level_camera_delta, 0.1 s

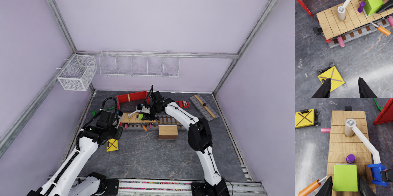R -26 749 454, -70 71 -1, -2 -1 100, 39. L -166 688 323, 18 86 47, 93 0 -36, 41. Camera 859, 1 77 64, 100 -1 0

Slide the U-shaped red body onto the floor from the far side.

R499503500499500501499 L500500500500500500501
